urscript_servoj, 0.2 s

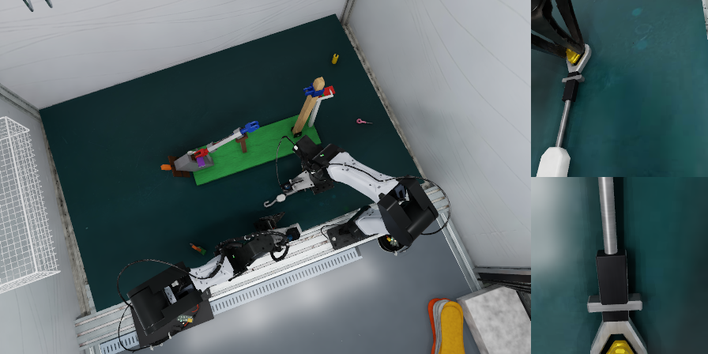R joints 22 82 42 -50 -2 -70, 192 -222 24, -1 3 -100, 100 2 -1, 18. L joints -80 96 28 36 -10 21, 102 -84 46, 32 -79 -52, -91 -11 -40, 51. Camera 9 12 1093, 23 -8 -97, -34 -94 0
servoj([0.3761, 1.4242, 0.7324, -0.8790, -0.0324, -1.2159]) # right
rq_move(205) # right
servoj([-1.3886, 1.6782, 0.4960, 0.6240, -0.1692, 0.3744]) # left
rq_move(112) # left

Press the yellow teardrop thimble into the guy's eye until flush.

servoj([0.3787, 1.4303, 0.7315, -0.8726, -0.0323, -1.2131]) # right
rq_move(255) # right
rq_move(110) # left
